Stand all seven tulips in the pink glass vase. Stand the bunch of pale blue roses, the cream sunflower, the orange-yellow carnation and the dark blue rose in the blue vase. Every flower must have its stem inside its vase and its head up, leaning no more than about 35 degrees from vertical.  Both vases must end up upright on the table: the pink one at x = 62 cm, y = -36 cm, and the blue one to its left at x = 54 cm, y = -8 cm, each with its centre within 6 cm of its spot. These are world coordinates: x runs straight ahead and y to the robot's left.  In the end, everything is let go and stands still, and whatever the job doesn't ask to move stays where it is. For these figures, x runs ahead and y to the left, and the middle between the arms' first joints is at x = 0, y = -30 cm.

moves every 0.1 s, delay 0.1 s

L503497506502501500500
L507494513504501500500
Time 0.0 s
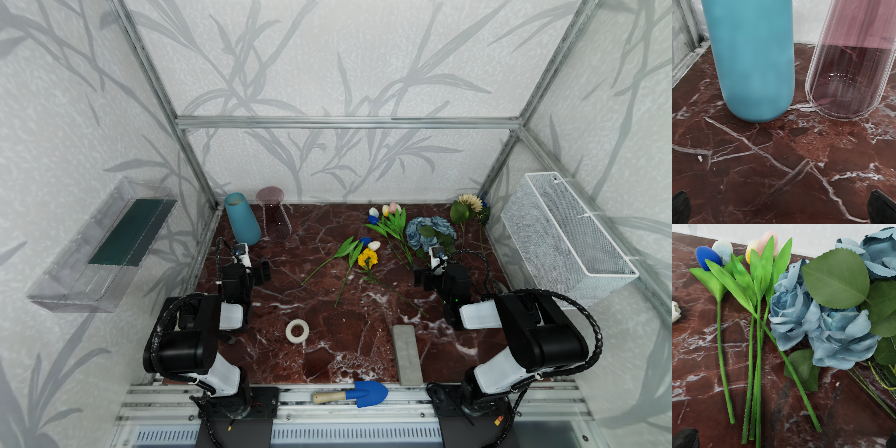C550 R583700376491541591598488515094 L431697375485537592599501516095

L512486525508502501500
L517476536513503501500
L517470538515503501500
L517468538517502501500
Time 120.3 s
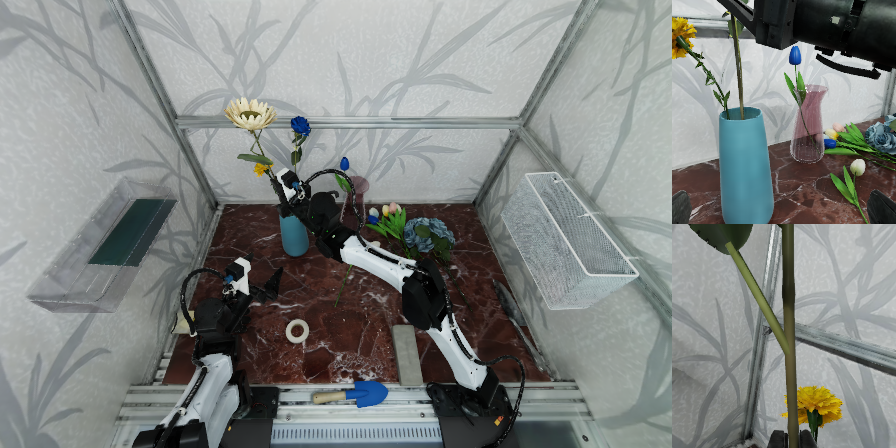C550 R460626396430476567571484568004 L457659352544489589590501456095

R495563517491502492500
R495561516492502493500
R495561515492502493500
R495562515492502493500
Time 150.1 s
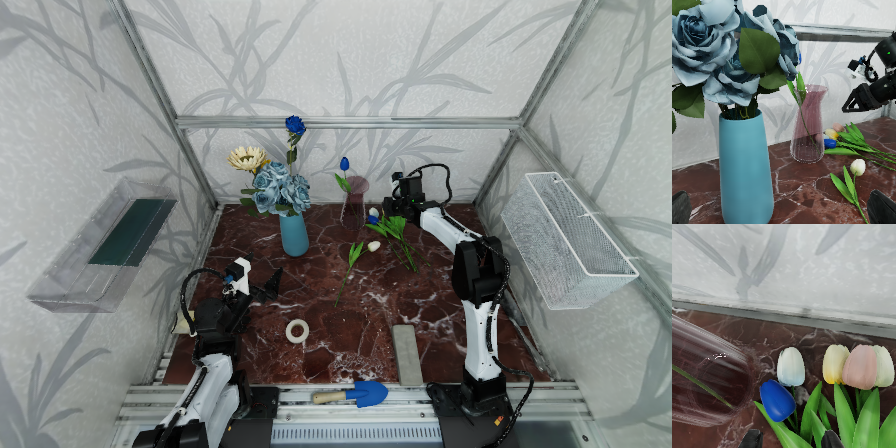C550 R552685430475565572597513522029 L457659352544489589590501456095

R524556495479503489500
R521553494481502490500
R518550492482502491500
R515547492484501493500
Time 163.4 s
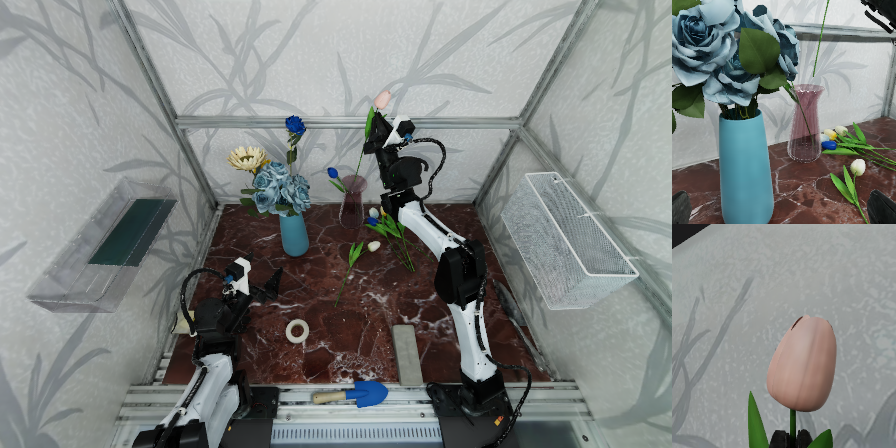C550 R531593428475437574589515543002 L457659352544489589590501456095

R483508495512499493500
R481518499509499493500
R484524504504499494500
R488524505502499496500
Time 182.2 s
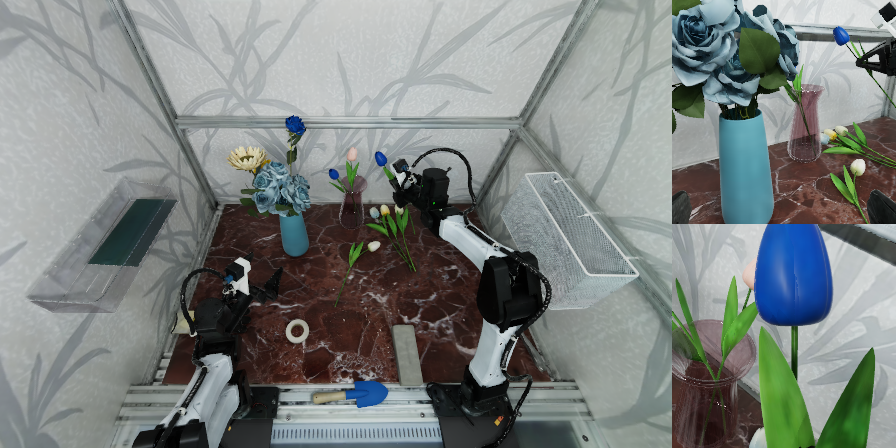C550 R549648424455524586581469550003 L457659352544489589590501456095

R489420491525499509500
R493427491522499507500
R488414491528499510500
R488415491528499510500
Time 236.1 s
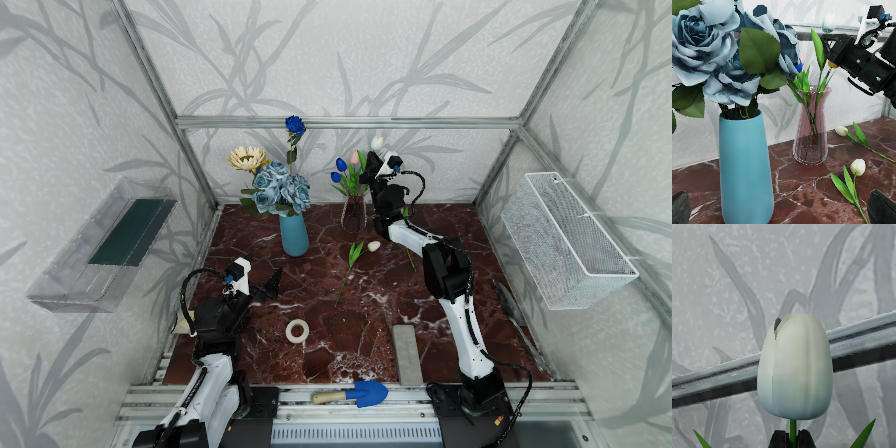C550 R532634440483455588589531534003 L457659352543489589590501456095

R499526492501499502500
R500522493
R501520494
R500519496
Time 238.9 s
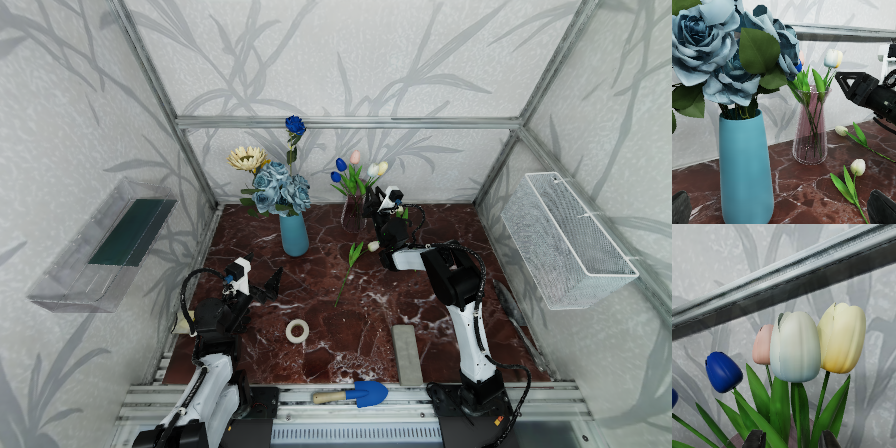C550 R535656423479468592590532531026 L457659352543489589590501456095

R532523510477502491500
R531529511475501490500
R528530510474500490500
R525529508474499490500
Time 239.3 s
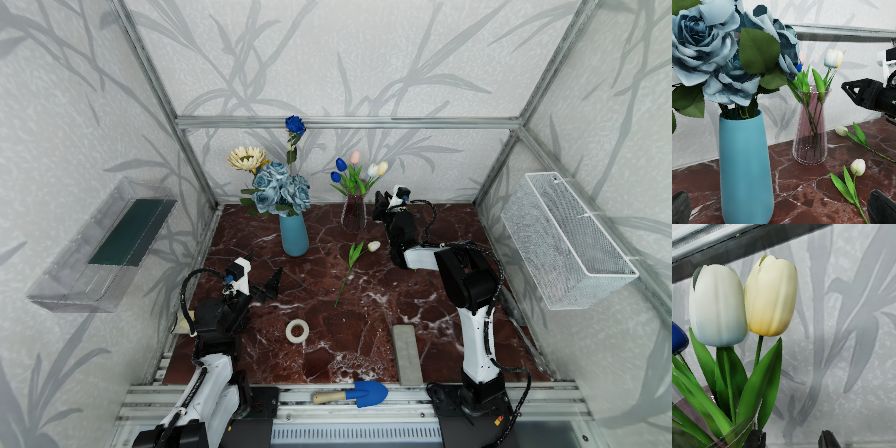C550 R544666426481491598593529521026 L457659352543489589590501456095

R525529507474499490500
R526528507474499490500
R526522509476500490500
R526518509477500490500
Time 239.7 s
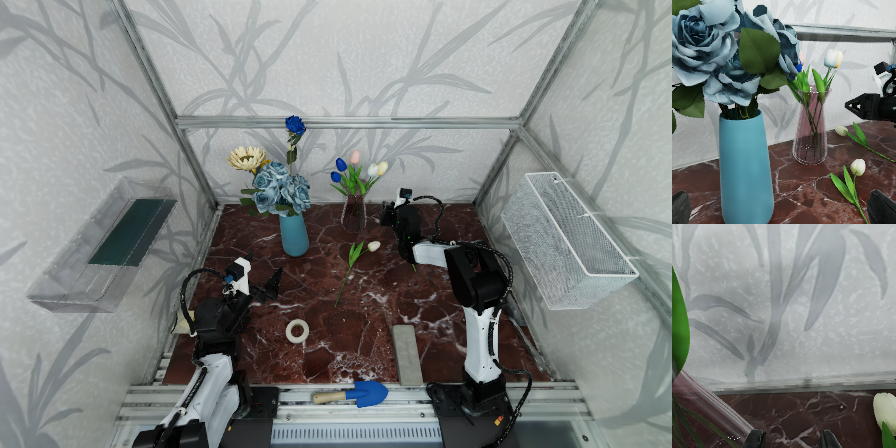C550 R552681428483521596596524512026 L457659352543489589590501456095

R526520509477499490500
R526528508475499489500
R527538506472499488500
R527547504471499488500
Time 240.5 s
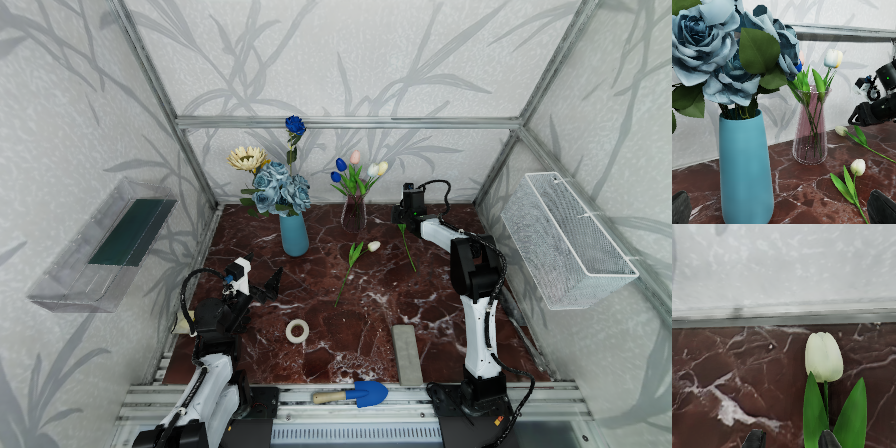C550 R565699435493563578600508502026 L457659352543489589590501456095

R515514498487499495500
R514512499489499495500
R514510498490499496500
R513506499492500497500
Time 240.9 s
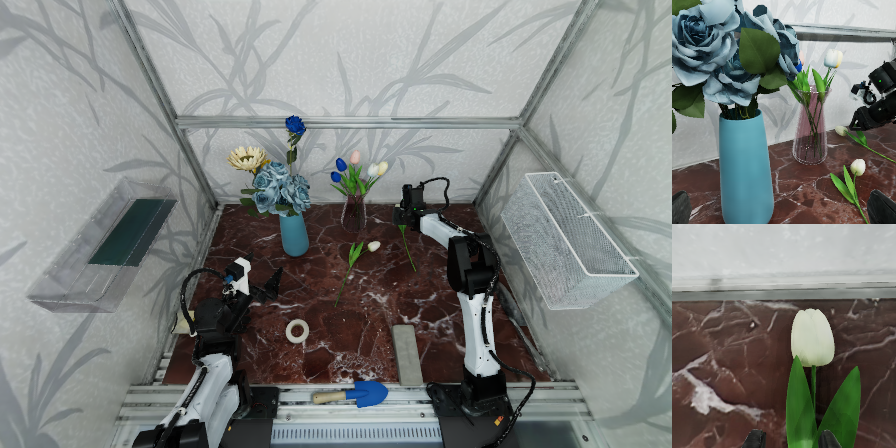C550 R568705435496572570600504502026 L457659352543489589590501456095

R512504499493500497500
R512503501494500497500
R513504501494500497500
R513503501494500497500
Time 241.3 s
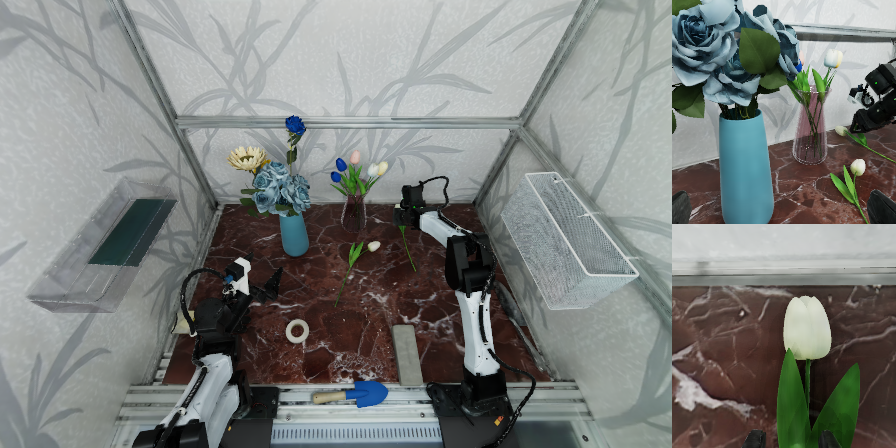C550 R569707435497576565600502502026 L457659352543489589590501456095

R512501500495500498500
R511498500497500498500
R509496499
R508495500
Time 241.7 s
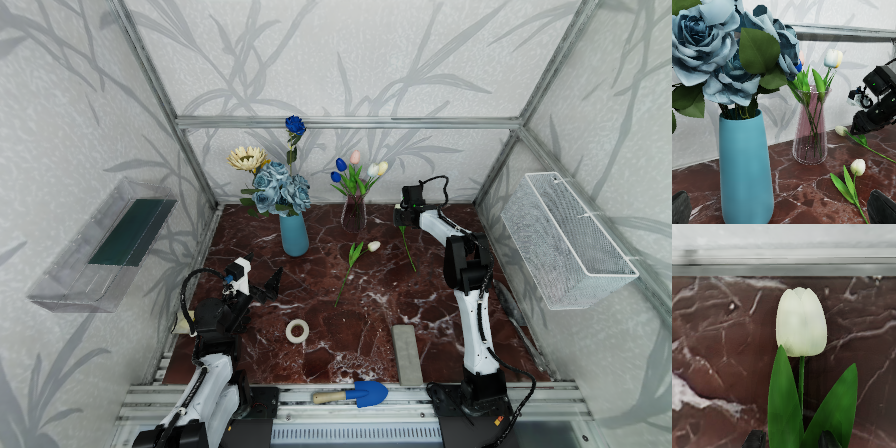C550 R570709435498578562600501502026 L457659352543489589590501456095

R508495501
R508494501
R505495502
R502497501
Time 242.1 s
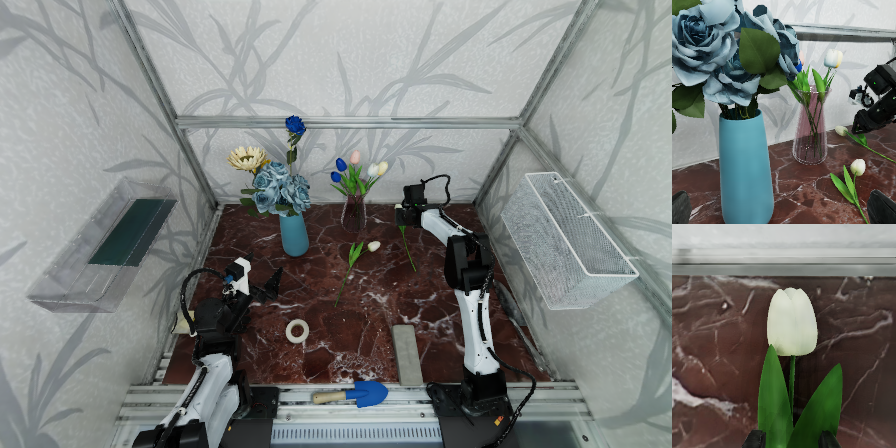C550 R572708435499579562600500502026 L457659352543489589590501456095

R499498500
R498498500
hold
hold
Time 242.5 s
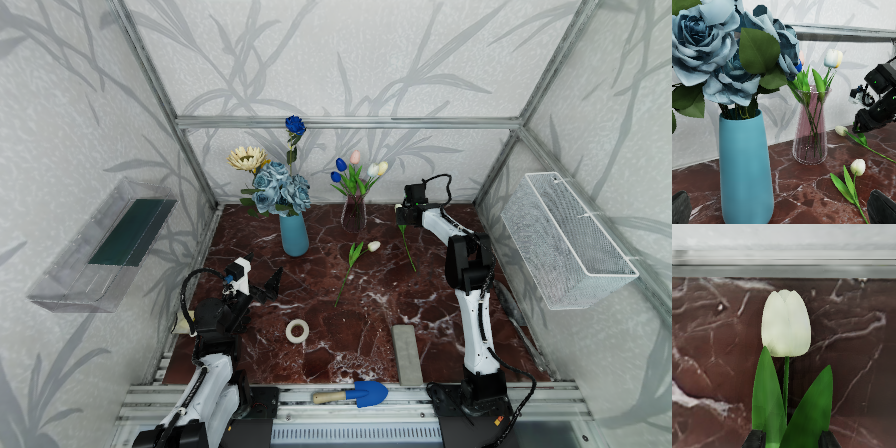C550 R572708435499579561600500502026 L457659352543489589590501456095

R500501502
R501503503
R501508507
R500514510
R500520511
R500522509
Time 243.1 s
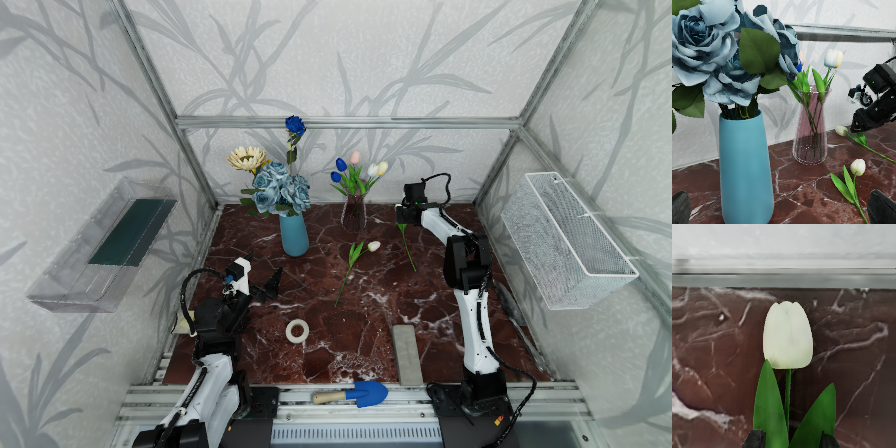C550 R572709437499578562600500502026 L457659352543489589590501456095

R501516506
R501512506
R501508506
R501508507
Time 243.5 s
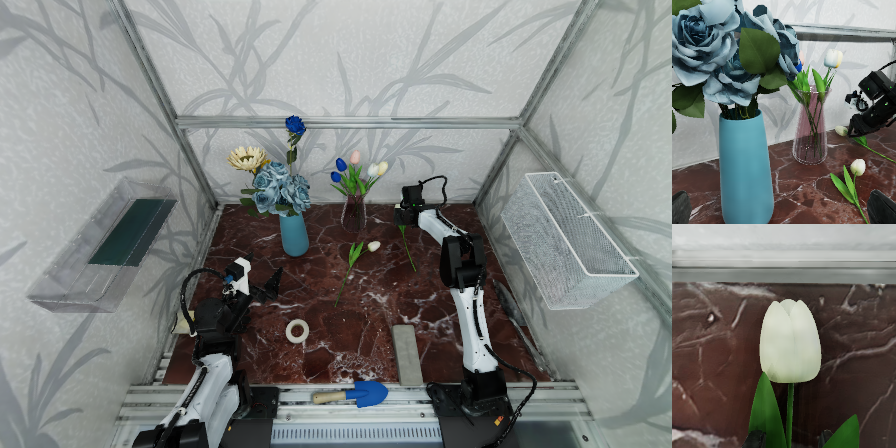C550 R571713439499579562600500502026 L457659352543489589590501456095

R501511505
R501513504
R502513503
R502512503
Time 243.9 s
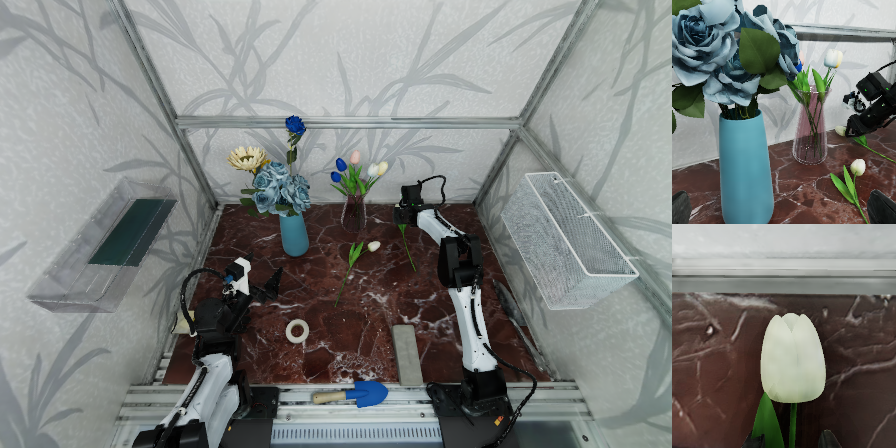C550 R571715442499578562600500502026 L457659352543489589590501456095

R502510503
R502507502
R502506500
R502506499499500500495
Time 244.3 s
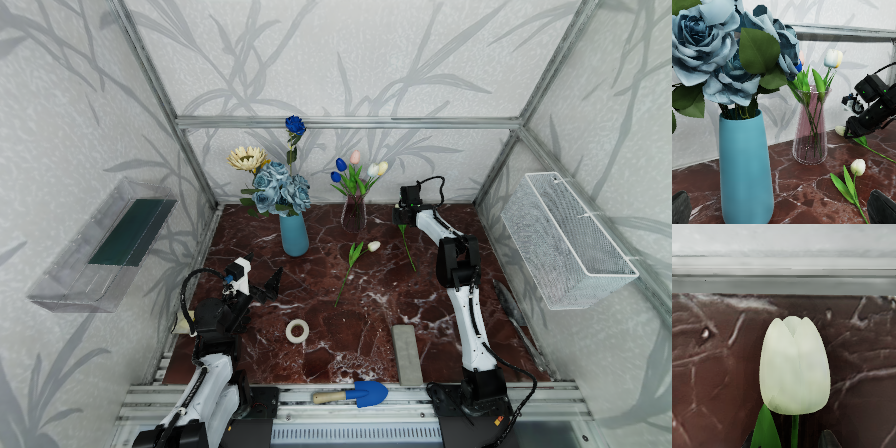C550 R571716442499578562600500502026 L457659352543489589590501456095

R502506499499500500495
R502506499499500500494
R502505500499500500494
R502505500499500500494
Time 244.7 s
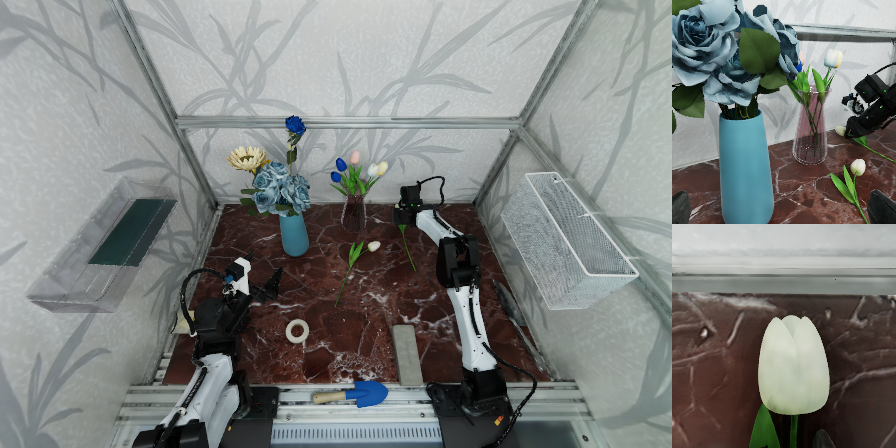C550 R571717442499578562600500502018 L457659352543489589590501456095

R501504500500500500494
R500500500500499501494
R499500500500500501495
R499500500500500501495
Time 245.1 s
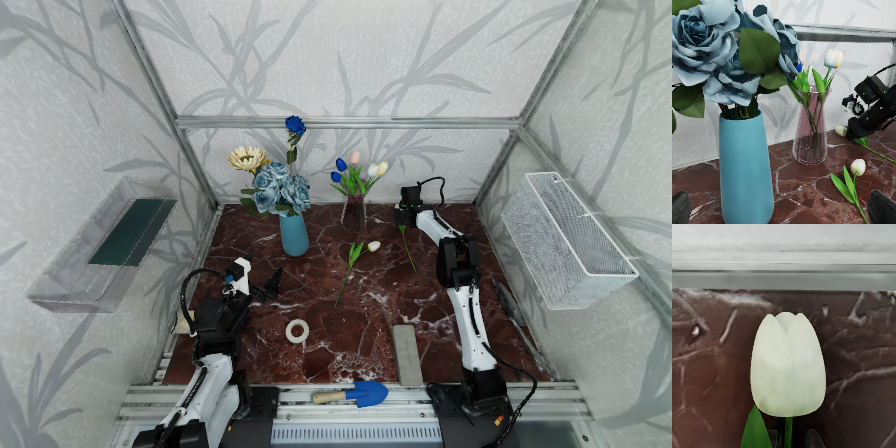C550 R572718442499579562600500502009 L457659352543489589590501456095

R499500500500500500495
R499500499500500500495
hold
hold
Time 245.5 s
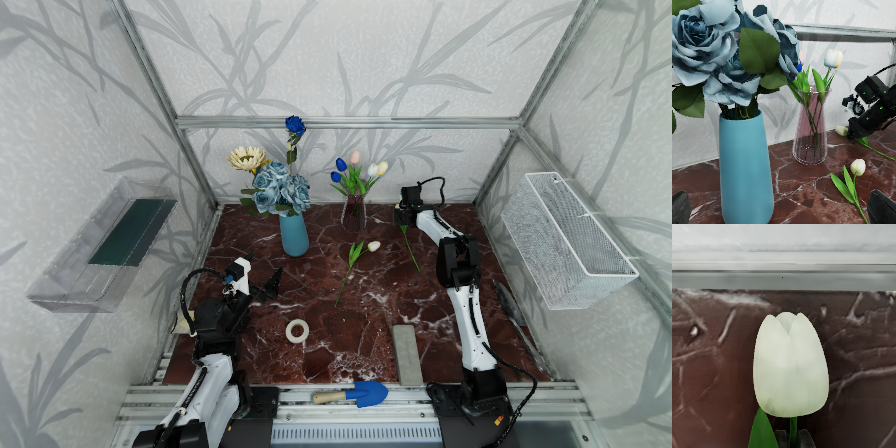C550 R572718443499579562600500502002 L457659352543489589590501456095

hold
R499500499500500500507
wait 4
R500495498
R500490497
R499474494502500501500
R498458490505500502500
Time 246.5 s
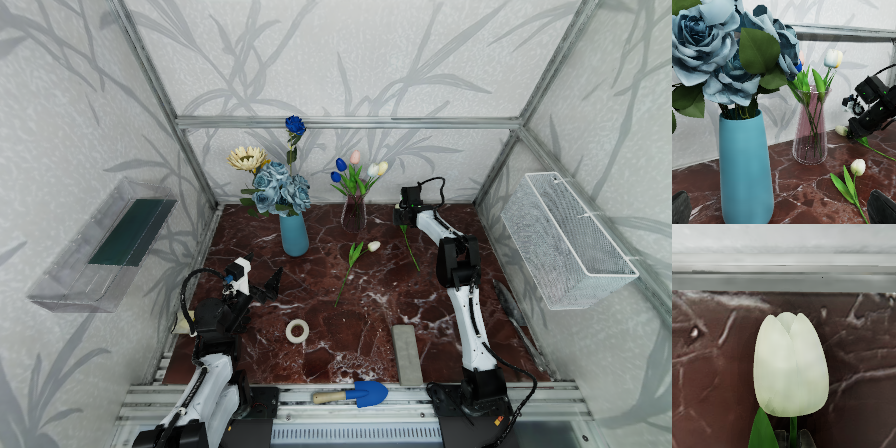C550 R572717442499578562600500502003 L457659352543489589590501456095

R496436487512500504500
R493415491520500506500
R493419503522501506500
R489409510527500507500
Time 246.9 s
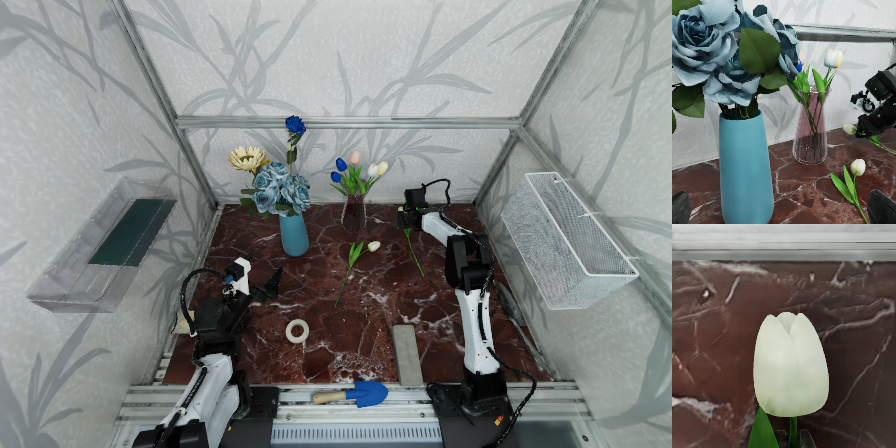C550 R573710434499578563600501501003 L457659352543489589590501456095

R485409507529500508500
R483408498528500509500
R484422502524500508500
R483412504527500508500
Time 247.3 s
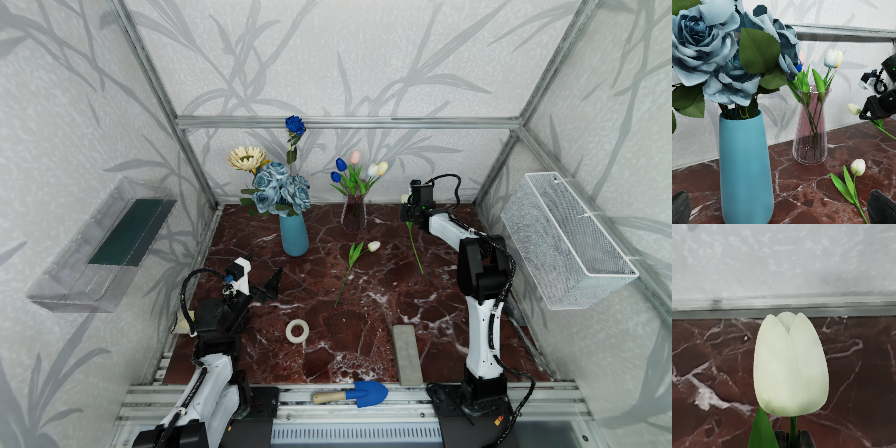C550 R571692433495564577600506501003 L457659352543489589590501456095

R484410501527500509500
R487428499521500507500
R486418499524500508500
R484411497526500509500
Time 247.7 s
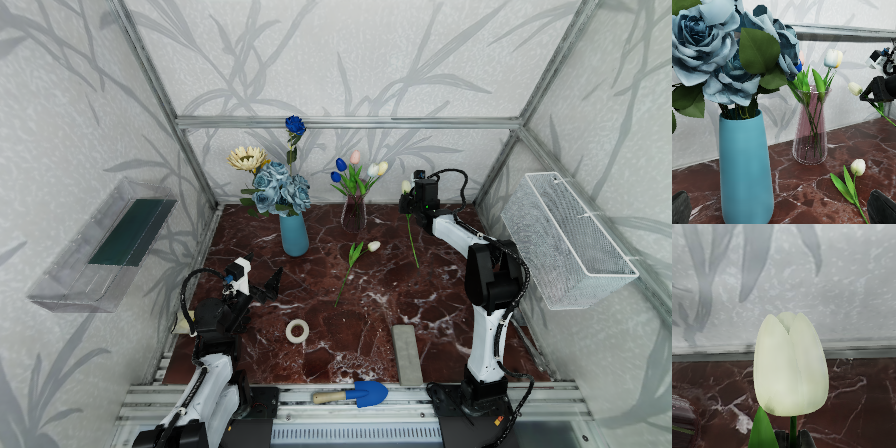C550 R568675432492549587599511503003 L457659352543489589590501456095

R487427496521500507500
R486417495523501508500
R486411494525501509500
R490426494521502507500
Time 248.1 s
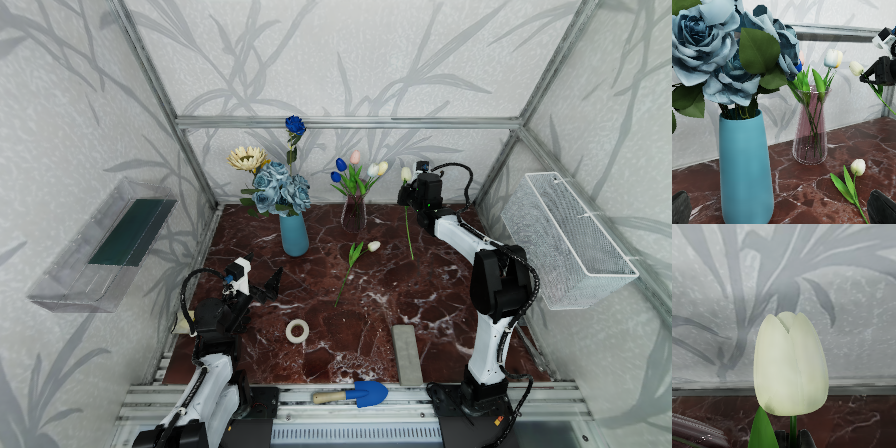C550 R564660431488534593598517506003 L457659352543489589590501456095

R489419492523502508500
R488413490525502509500
R491427491521502508500
R489418489523502509500
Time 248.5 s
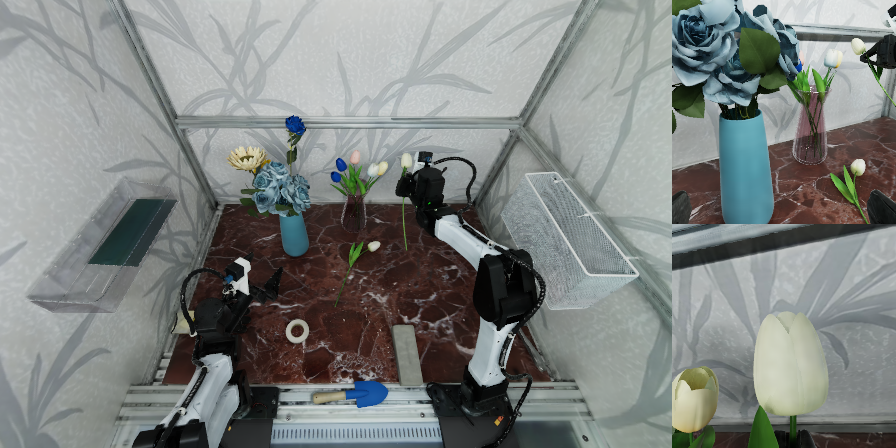C550 R560645430487518597597521509003 L457659352543489589590501456095

R487410487526503510500
R490421488523503509500
R488408486527503510500
R495420487522503509500
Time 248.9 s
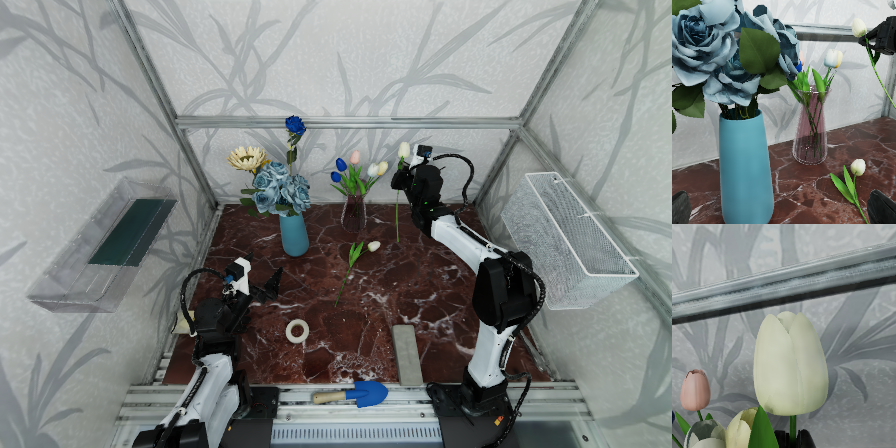C550 R555634429487504599596524511003 L457659352543489589590501456095

R494411486526503510500
R496427486521503508500
R492419484525503509500
R488419483528503509500
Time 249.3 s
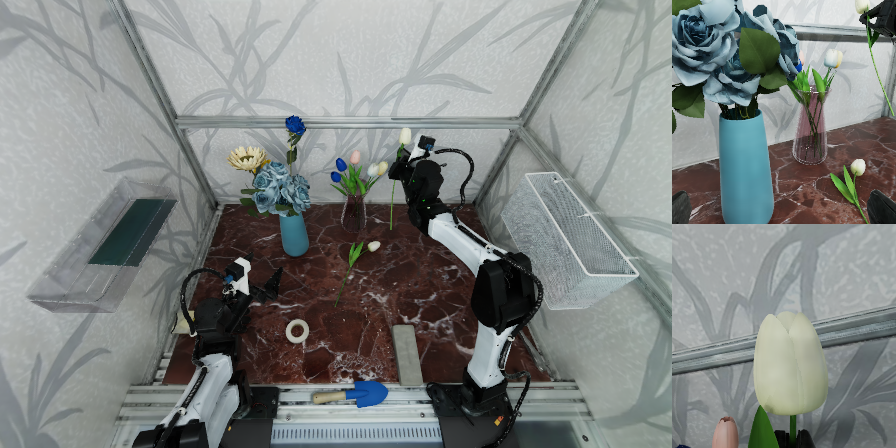C550 R552621428489489599595528514003 L457659352543489589590501456095

R491430486524503508500
R489435487525503507500
R488448490525504506500
R484451491527505506500
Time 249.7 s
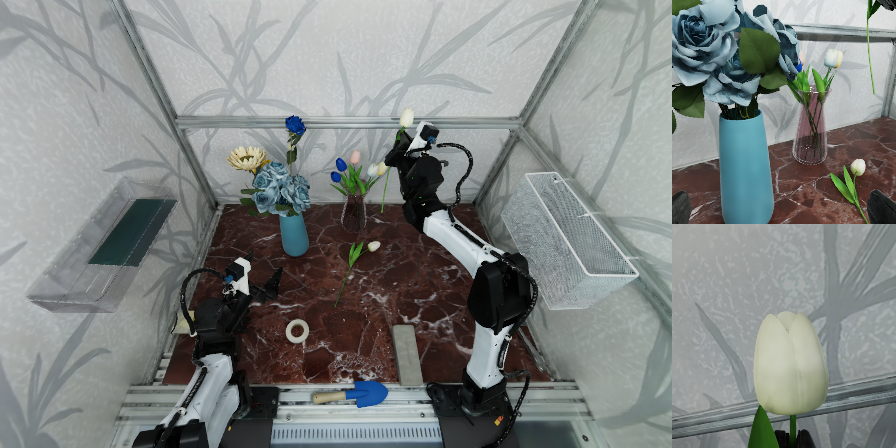C550 R548603425492467594593531519003 L457659352543489589590501456095

R482456490529505505500
R483458487531505505500
R489464486528505504500
R493469485524505503500
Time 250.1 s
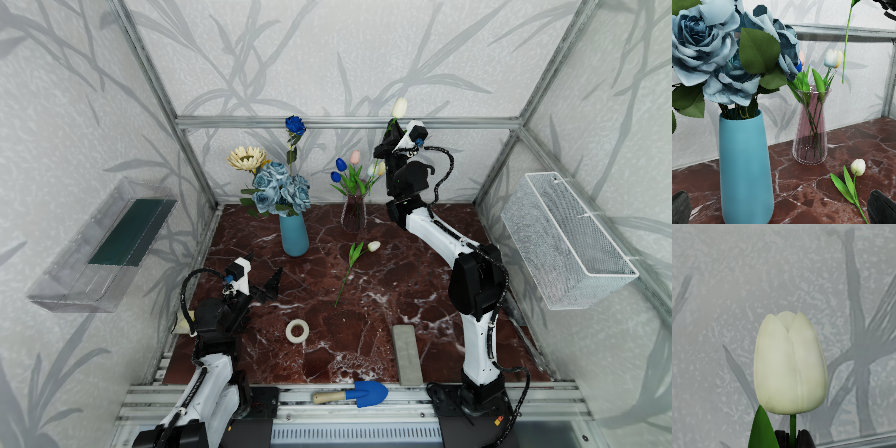C550 R542596425496445584593530524003 L457659352543489589590501456095

R495473485521505503500
R496476486518504503500
R495481488515503502500
R494486491512502501500
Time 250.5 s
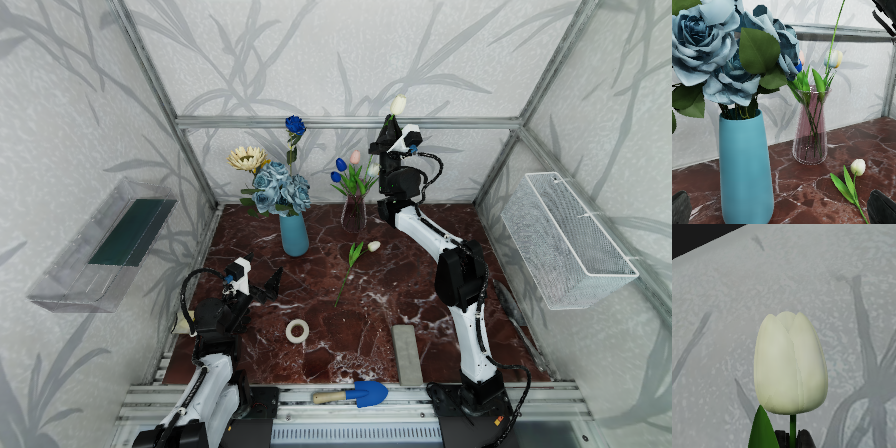C550 R540592424501431572593527525003 L457659352543489589590501456095

R495489493509502500500
R495490494506501500500
R495491494504500499500
R495491495503500499500
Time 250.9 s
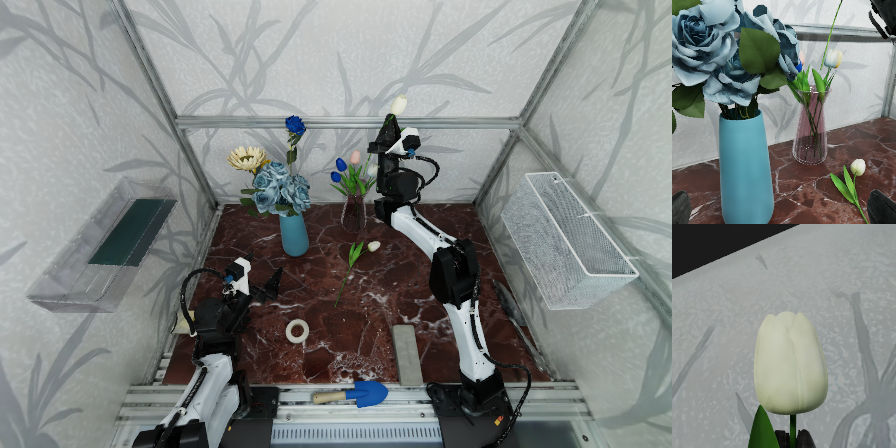C550 R540591423503426567593527525003 L457659352543489589590501456095

R494492495
R494492496
R494494497
R495498499
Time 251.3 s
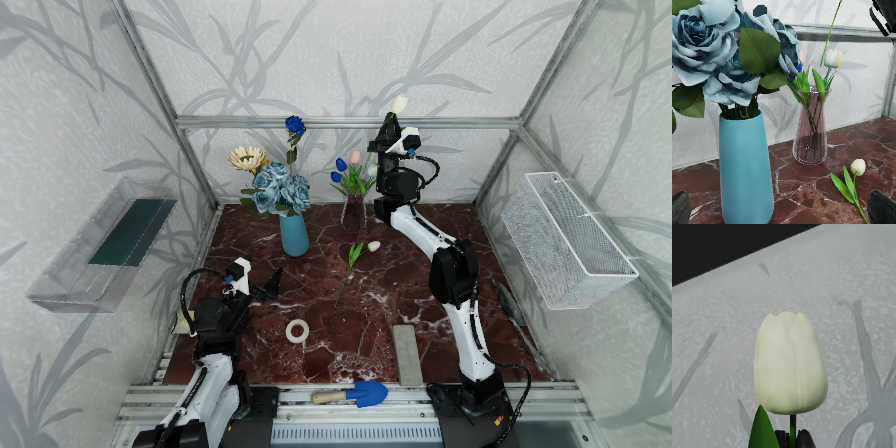C550 R540589422503424565593526526003 L457659352543489589590501456095

R497502502
R498504504
R499503503
R500501502
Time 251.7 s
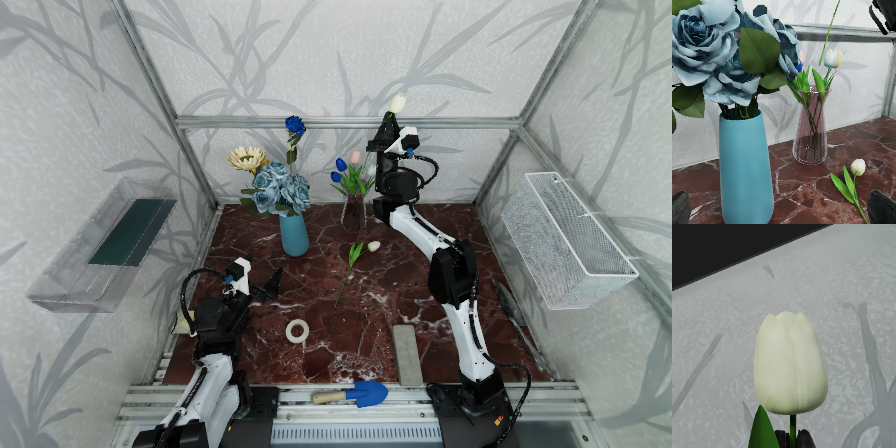C550 R538589421502424565593525526003 L457659352543489589590501456095

hold
hold
hold
hold
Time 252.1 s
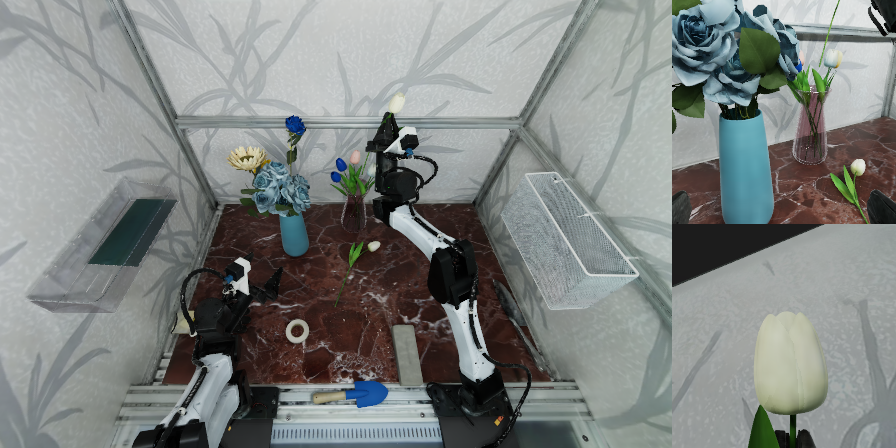C550 R538589422502424566593525526003 L457659352543489589590501456095

R501498499
R500502501499500501500
R500505503
R498514508496500501500
R496523512494500501500
R492535519491500501500
R490546524488501500500
R491541521489501500500
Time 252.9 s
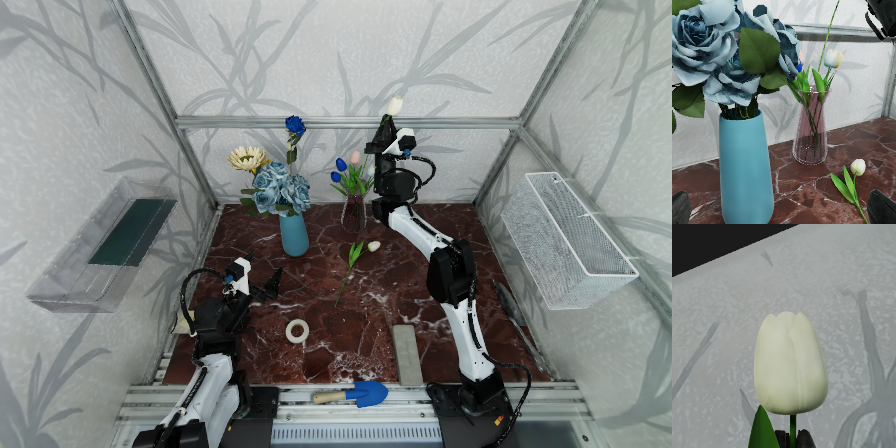C550 R537593424502427568594525525003 L457659352543489589590501456095

R491543520489502499500
R492544520489503498500
R492546520488503498500
R490554522487504496500
